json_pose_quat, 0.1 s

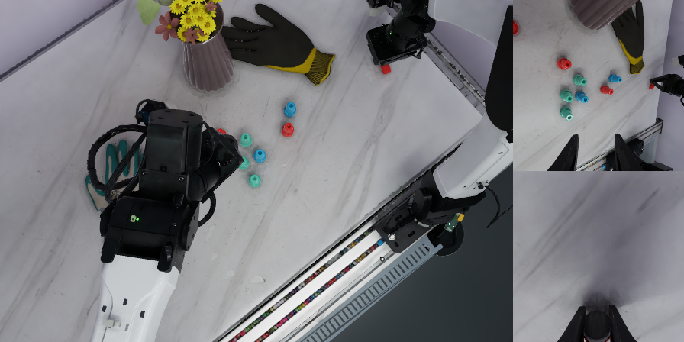R 291 -449 18, 5 -3 -100, -33 -95 1, 24. L 293 -49 189, 24 -53 -81, 0 -84 55, 36. Camera 151 -5 773, 14 -11 -98, -61 -79 0
{"right": {"position": [0.291, -0.449, 0.018], "rotation": [0.009, 0.986, -0.165, 0.025], "gripper": 0.024}, "left": {"position": [0.293, -0.049, 0.189], "rotation": [0.284, 0.951, 0.036, 0.117], "gripper": 0.036}}

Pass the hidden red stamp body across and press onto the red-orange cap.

{"right": {"position": [0.289, -0.449, 0.019], "rotation": [0.011, 0.986, -0.165, 0.022], "gripper": 0.013}, "left": {"position": [0.290, -0.049, 0.191], "rotation": [0.293, 0.949, 0.026, 0.114], "gripper": 0.037}}
